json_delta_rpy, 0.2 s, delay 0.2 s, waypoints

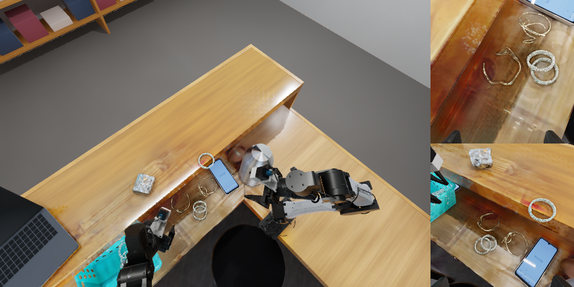R 146 -204 386, 72 47 -52, 54 -84 -1, 79. L 275 91 214, 37 -55 -75, -89 -45 -11, 67. Camera 68 21 1092, 34 -30 -89, -67 -75 0

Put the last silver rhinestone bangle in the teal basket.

{"right": {"position": {"x": 0.6, "y": 0.4, "z": -0.3}, "rotation": {"roll": -0.1, "pitch": 0.1, "yaw": 0.1}, "grip": 0.84}, "left": {"position": {"x": 9.7, "y": -27.6, "z": 21.6}, "rotation": {"roll": 1.8, "pitch": -1.3, "yaw": 3.5}, "grip": 0.74}}
